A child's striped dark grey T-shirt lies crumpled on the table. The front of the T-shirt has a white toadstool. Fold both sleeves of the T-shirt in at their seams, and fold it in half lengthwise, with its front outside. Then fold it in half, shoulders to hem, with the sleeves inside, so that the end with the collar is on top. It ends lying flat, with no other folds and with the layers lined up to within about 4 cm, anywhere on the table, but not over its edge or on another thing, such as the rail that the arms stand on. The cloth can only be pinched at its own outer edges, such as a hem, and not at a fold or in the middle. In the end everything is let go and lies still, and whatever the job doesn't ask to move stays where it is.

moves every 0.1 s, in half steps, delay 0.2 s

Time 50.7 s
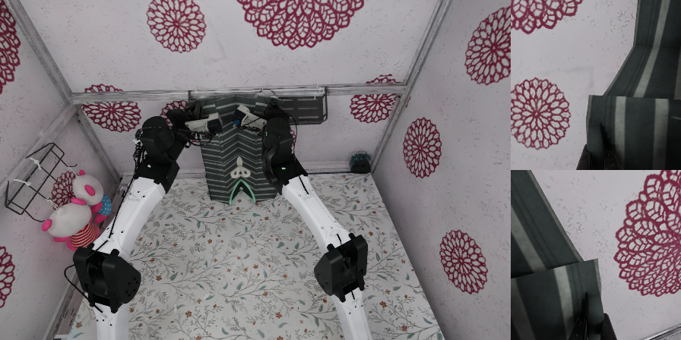C547 R511602419504478597525406478011 L456605418533480592525596512011

hold
hold
hold
hold
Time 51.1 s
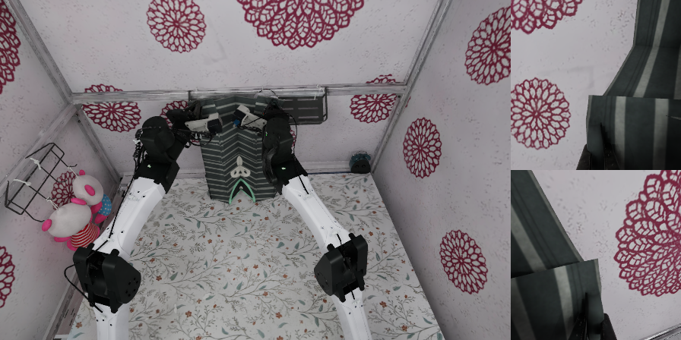C547 R511602419504478597525406478011 L456605418533480592525596512011

hold
hold
hold
R500496498
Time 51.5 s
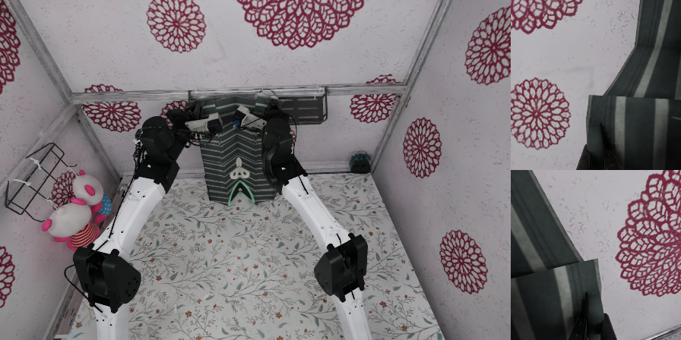C547 R511603419503479598525406478011 L456605418533480592525596512011

R500496498
R500496498
R500496498
R500496498
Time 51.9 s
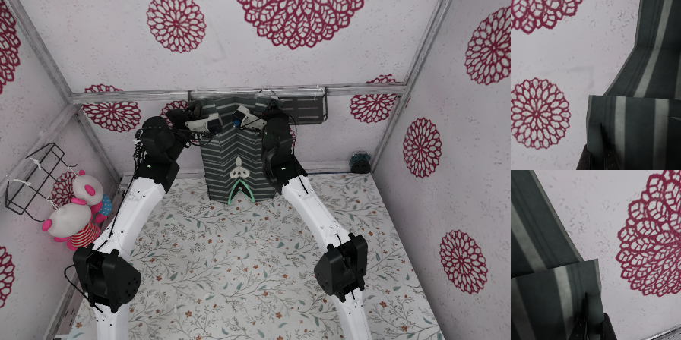C547 R511603419503479598525406478011 L456605418533480592525596512011

hold
R502496499
R502496499
hold
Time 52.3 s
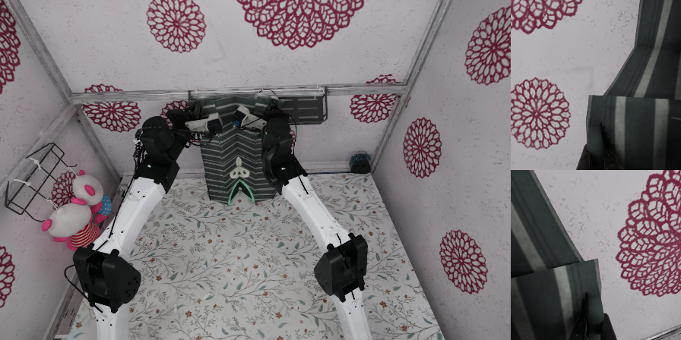C547 R511603419503479598525406478011 L456605418533480592525596512011

hold
hold
hold
hold
hold
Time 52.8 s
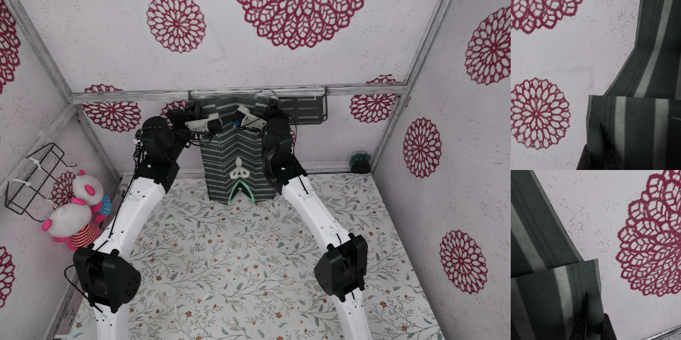C547 R511603419503479598525406478011 L456605418533480592525596512011

hold
hold
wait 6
R500510475494498499490 L500512477496500501490
R502524453486496498490 L501526455492502500490
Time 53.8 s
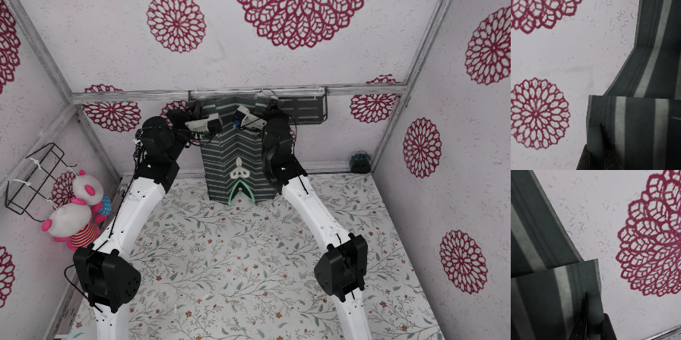C547 R511603419503479598525406478011 L456605418533480592524596512011

R503532431482494499490 L502536428488504499490
R501520416483492504490 L502504403495504497490
R497518415482492506490 L499470390504504493490
R496530418480492505490 L503460389506506491490
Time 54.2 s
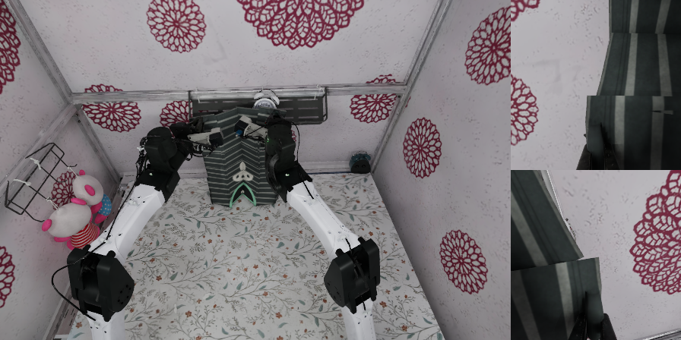C547 R512610412501489599523403489011 L455621414534496594521598497011

R497546423477494502490 L507474392504506493490
R496562427473494501490 L506494403500504494490
R495568429473494499490 L505512406497504495490
R495572431475496500490 L504518410495504495490
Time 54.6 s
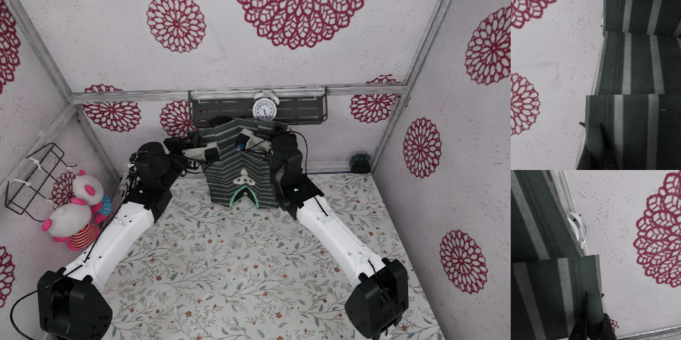C547 R513612398497499600525403500011 L456621398536498593523597493011

R497574429478496498490 L502520410495504495490
R498558450484498500490 L501502430
R498556450485498500490 L503504431500502494490
R499556446485498500490 L502510428497502495490
